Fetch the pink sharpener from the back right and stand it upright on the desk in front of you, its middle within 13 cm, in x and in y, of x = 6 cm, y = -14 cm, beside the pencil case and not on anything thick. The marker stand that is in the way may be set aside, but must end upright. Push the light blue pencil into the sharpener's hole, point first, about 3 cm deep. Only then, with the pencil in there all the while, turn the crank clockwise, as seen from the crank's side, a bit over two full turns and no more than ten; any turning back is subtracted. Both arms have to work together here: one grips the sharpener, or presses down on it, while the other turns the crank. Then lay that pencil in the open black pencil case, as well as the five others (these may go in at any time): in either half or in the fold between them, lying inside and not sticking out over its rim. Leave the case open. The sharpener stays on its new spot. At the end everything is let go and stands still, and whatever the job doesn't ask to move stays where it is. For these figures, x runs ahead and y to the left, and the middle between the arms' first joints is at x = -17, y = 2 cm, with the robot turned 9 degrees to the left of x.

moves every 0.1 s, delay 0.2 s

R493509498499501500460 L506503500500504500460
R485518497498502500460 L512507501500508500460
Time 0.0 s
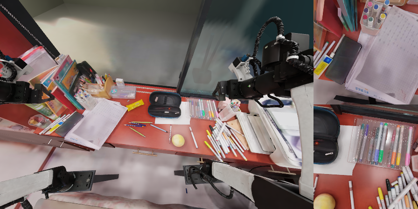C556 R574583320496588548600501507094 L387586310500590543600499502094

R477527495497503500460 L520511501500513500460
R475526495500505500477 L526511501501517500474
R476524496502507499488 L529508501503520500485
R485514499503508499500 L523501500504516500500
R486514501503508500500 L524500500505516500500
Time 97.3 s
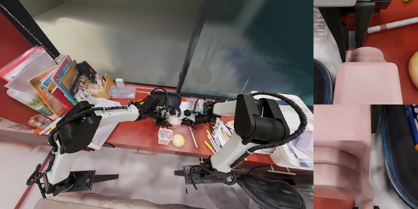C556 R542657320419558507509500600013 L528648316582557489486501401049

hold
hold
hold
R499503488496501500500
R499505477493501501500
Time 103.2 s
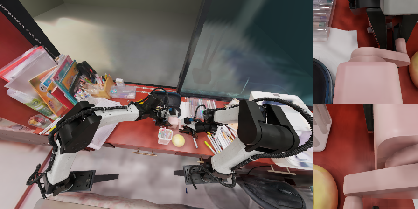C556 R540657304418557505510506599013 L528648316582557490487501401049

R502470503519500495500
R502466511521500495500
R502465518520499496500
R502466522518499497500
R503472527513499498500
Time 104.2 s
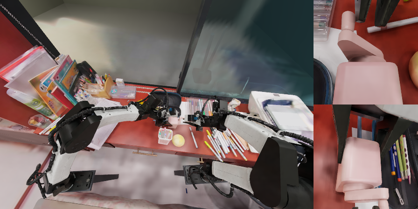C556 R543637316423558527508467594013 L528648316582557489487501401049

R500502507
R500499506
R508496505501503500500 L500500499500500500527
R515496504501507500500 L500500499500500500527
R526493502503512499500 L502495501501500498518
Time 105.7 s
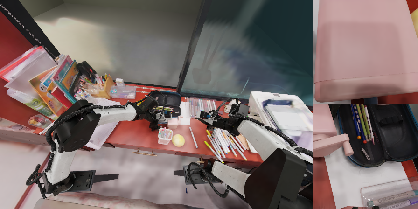C556 R560632319436557551531458585013 L516656314573566486488493401074

R500499497 L491468508508502496500
R500500497 L493468509508502495500
R500500498 L493468509507501495500
R499500498 L494467509507501495500
L497466509508501494500
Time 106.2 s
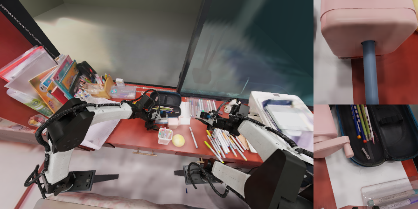C556 R560632318436557552531458585013 L509657314570570485487492401074

L497467508508501494500
L497467508507501494500
L498467509507501494500
L501467509507501494466
L503467508507501494466
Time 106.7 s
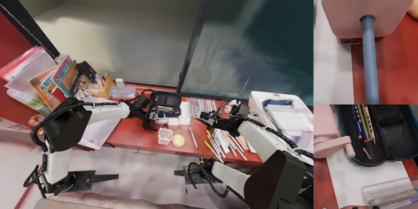C556 R560632318436557552531458585013 L506657315569571486487492401074

L504466508507501493482
L505466508507500493500
L506466509507500493500
L506468508507500493500
L505477507505500494500
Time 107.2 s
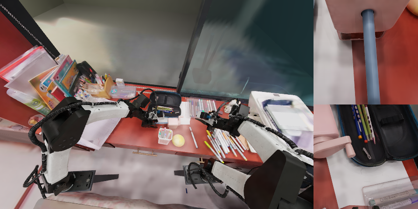C556 R560632318436557552531458585013 L506655315569571486487494401041

L504488505503500496500
L503496503
L503499501
L503499500
L502500500
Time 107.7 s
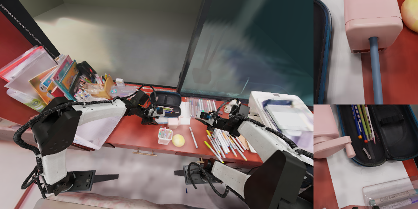C556 R560632318436557552532458585013 L506649317572569490487499401041

hold
L501501498
L501501498
L500502498
L500502498
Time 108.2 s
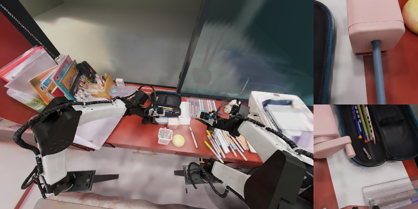C556 R560632318436557552532458585013 L507648317573568490487500401041

L500502498
L500502498
L500502496499499500500
L499502493499497500500
L499502491500494501500
L500497492500492500500
L503490498503493499500
L506487503504494499500
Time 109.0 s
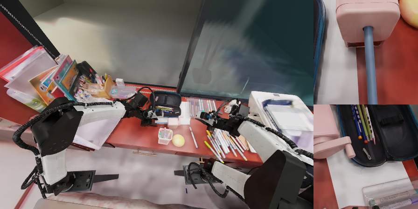C556 R560632318436557552532458585013 L504652314572569489490496401041

L505489506504495500460
L503492505504496501460
L502493504504497501482
L502493503504497501494
L502494503503498501494
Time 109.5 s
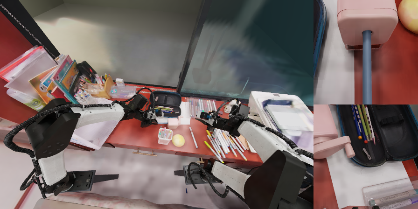C556 R560632318436557552532458585013 L505651314573568492493497400006

L502495502502498500494
L500496502
L498496502
L494497501500499499494
L492497500
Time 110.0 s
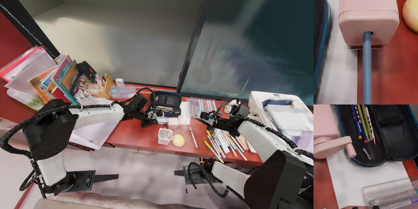C556 R560632318436557552532458585013 L505650314572569496495499400006

L490498501499499499494
L488498502499498500494
L487498502
L485499503499498500494
L483499503499497500494
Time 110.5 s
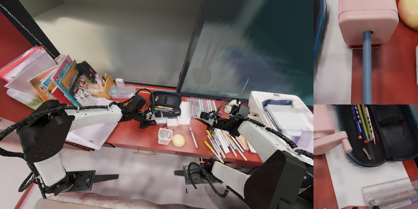C556 R560632318436557552532458585013 L503650312571570496496498400006

L482500503499497500494
L483500503
L485501505
L486498505
L486495505
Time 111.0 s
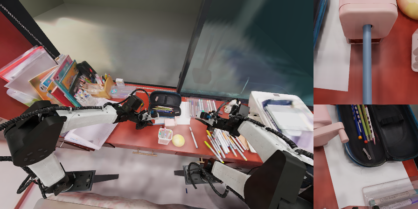C556 R560632318436557552532458585013 L497650312571571497499497400006

L489476504
L493460504
L496455516
L501455533500503498494
L502470544500503498494
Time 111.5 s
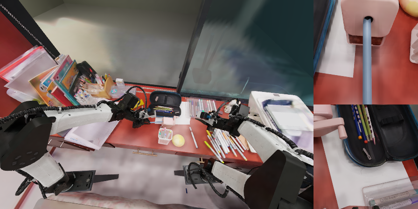C556 R560632318436557552532458585013 L494642314570571498501497400006

L500492544497503500494
L500516530492505502494
L512528515491508506494
L525523508492511508494
L529514507495511506494
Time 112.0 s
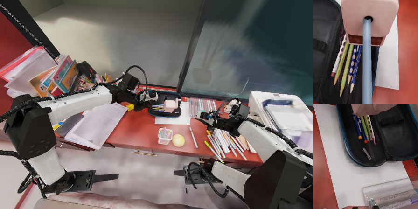C556 R560632318436557552532458585013 L496632333570571504504502400006

L532513500497512507494
L528519491496511509494
L525524491495510510494
L514526491495508509494
L503532493494505507494
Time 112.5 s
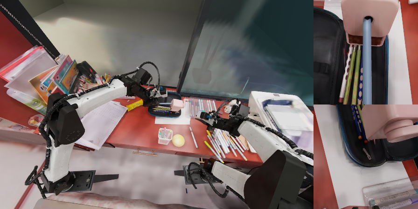C556 R560632318436557552532458585013 L510630336567574499493504400006

L496535494494503505494
L497535497495503504494
L498537497495503503494
L499535499496503502494
L500535499497503502494
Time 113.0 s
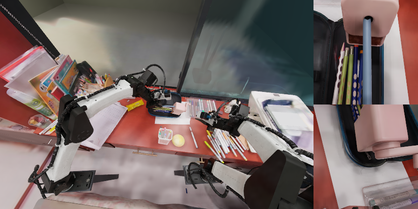C556 R560632318436557552532458585013 L511634335563577496491502400006

L501534500497503501494
L502533501498503501494
L502532501497503501494
L501530500497503501494
L501528500497503501494
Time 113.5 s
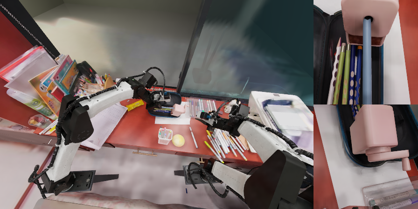C556 R560632318436557552532458585013 L510637335563578496491501400006

L501526499497503501494
L501525500497503501494
L501525499497503501494
L501525499497503501494
L501522499497503500494
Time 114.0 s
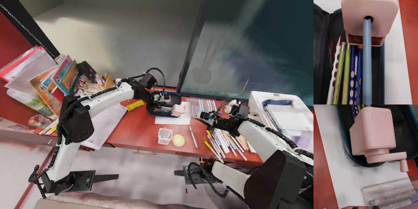C556 R560632318436557552532458585013 L510639335562578495491501400006

L500515497497503500494
L498510497497502501494
L497507498
L497505499
L497505499
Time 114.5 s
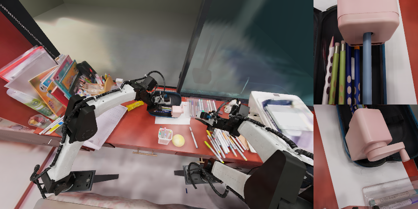C556 R560632318436557552532458585013 L512643335563577493488501401006

L496504498
L496504498
L496504499
L497503499
L497503499
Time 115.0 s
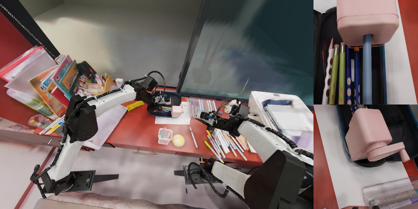C556 R560632318436557552532458585013 L512643335564577492487500401006

L497503499
L497503499
L497503499
L498503499
L498503499
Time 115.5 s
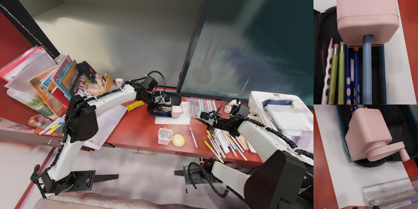C556 R560632318436557552532458585013 L512643334563577492487500401006

L498503499
L498503500
L498503500
L498503500
L498502500
L498502499
L499502499
L499502499
L498502499
L498502499
L499502499
L499502499
L499502499
L498502500
L499498500500499500494
L499495500500500499494
L499488499500500497494
L499481499499500495494
L500474498499501494494
L501468499500501493494
L501466497500501493494
L502465496501501492494
L500465488501501492494
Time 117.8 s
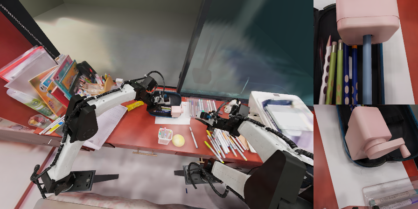C556 R560632318436557552532458585013 L511644334563577490487498401006

L499465479502501492494
L500465474503502492494
L503464475505501491494
L507464475507501490494
L510463475508501489494
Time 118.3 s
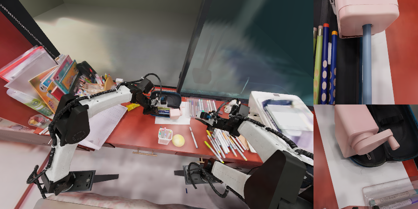C556 R560632318436557552532458585013 L505644326561578486488492401006

L514458483510501487494
L520449493512500483494
R498499500 L525449504514500481494
R496499500498499500500 L527455508513501481494
R485498498493498499500 L528464511512502481494
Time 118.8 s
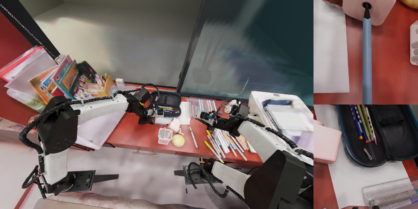C556 R560632318436557552532458585013 L499649313555582483489487401006

R475497497488496499500 L527471511511502482494
R467496496484495498500 L527475510511502483494
R468493497481497497500 L527478510510502483494
R468493497480498496500 L527478511510502484494
R468495496478498496500 L527479511509502485494
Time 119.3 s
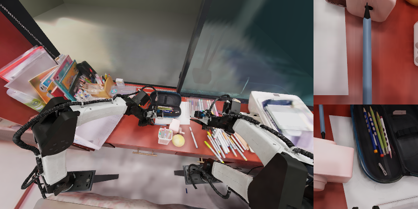C556 R549632316431561538523469592013 L499653313558580486490490401006

R469498495477499496500 L526480510508503485494
R469500495476499496500 L525482509508503486494
R482500496482501496500 L525481508507503486494
R488503498486502496500 L525478508507503486494
R491506498489502496500 L525475509507503486494
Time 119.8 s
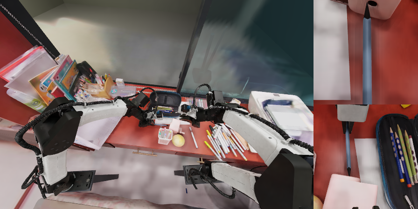C556 R533630314429569517515491599013 L500655313559580487489492401006

R491513500492501496500 L524474508507503487494
R493515502496501497500 L524474508506503487494
R498515505499502497500 L524474508506503487494
R500516505500502497500 L523475507506502487494
R500517504500501497500 L521476507506502488494
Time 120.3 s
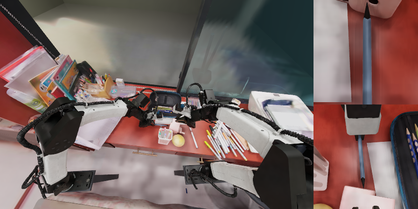C556 R530633313430571511516501599013 L501655314560579488489493401006

R500516505500501497500 L517478506505502490494
R501515504501500497500 L512482505503501492494
R501515504501500497500 L507485504503501495494
R502514504501500497500 L505487504502500497494
R502512503501500497500 L502489503
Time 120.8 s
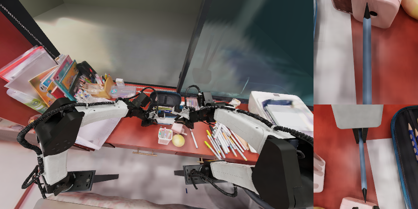C556 R530638313430571510517502599013 L505652315566574489487497401006

R502510503501500497500 L501491503
R502508503501500497500 L500494501
R502508503501500497500 L499495501
R502507502501500497500 L499495501
R502507502500500497500 L499497501
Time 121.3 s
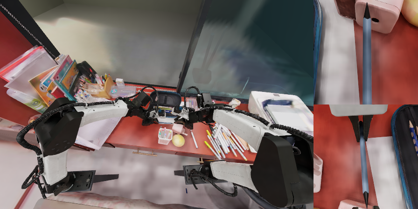C556 R530639313430571511517501599013 L506651315568573490487499401006

R502507502500500497500
R502507502500500497500 L498502500
R501505502 L498503499
R501503501 L498503499
L498503499
